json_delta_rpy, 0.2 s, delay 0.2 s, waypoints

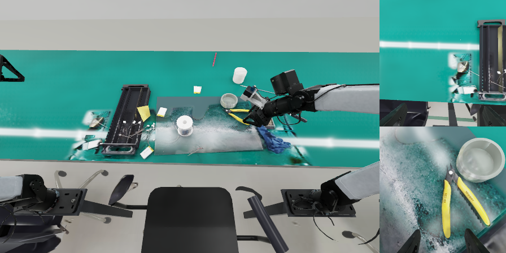R 322 -268 63, 31 46 -83, 81 -59 -2, 57. L 274 493 310, 45 -1 -89, -1 -100 0, 95. Camera -67 -29 597, 53 1 -85, 1 -100 -1

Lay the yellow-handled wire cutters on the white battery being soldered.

{"right": {"position": {"x": 15.9, "y": 14.1, "z": -24.0}, "rotation": {"roll": 2.2, "pitch": -2.9, "yaw": -2.9}, "grip": 0.45}}
